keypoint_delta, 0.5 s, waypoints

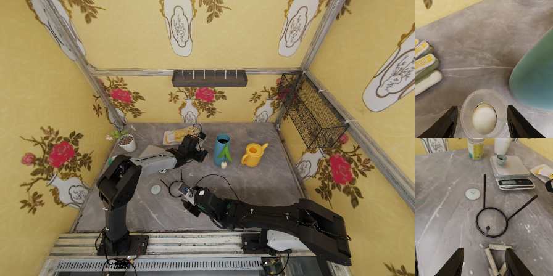R -96 674 229, -71 53 46, 50 -9 86, 46. L -37 711 499, 43 66 62, 81 1 -58, 57. Camera 800, -1 77 64, 100 1 0

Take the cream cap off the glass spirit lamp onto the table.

R500501500503501503499501496 L500500500468500522532501476
